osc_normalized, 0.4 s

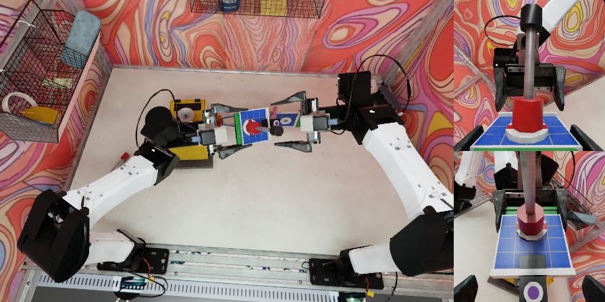R 281 -70 323, -11 99 -12, 78 16 61, 91. L 260 6 333, 11 -99 14, -77 -17 -62, 78. Camera -87 24 853, 48 3 -88, 6 -100 0

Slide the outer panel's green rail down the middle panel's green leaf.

[0.000, 0.000, 0.000, 0.000, 0.000, 0.000, -1.00, -0.001, -0.001, -0.002, 0.000, 0.000, 0.000, 0.21]
